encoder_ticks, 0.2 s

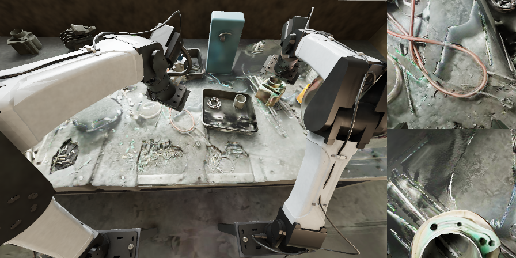R joints -10 134 117 -44 15 22, 552 -385 95, 42 -34 -84, -60 -80 2, 83. L joints -27 107 90 -51 0 0, 389 39 135, 33 -18 -93, -46 -89 0, 67. Camera 51 4 538, 50 -5 -86, -5 -100 3
1931,3567,3380,1544,2219,2302,83,1740,3263,3069,1468,2052,2050,67

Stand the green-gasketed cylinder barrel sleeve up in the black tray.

1930,3572,3365,1546,2221,2288,82,1740,3263,3069,1468,2052,2050,67
